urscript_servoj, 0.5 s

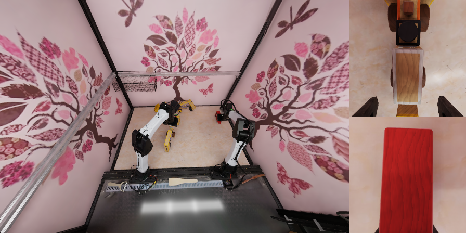R joints -15 119 90 -35 -5 -10, 484 -420 65, 44 -3 -90, -7 -100 0, 36. L joints -34 109 112 -81 -5 -20, 336 90 201, 22 -4 -98, -25 -97 -1, 64. Camera -140 80 871, 64 -3 -77, -4 -100 0
servoj([-0.2609, 2.0814, 1.5773, -0.6137, -0.0816, -0.1689]) # right
rq_move(155) # right
servoj([-0.5877, 1.8979, 1.9589, -1.4145, -0.0820, -0.3408]) # left
rq_move(79) # left

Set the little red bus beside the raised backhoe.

servoj([-0.0737, 1.9524, 1.5247, -0.6919, -0.1770, -0.3713]) # right
rq_move(255) # right
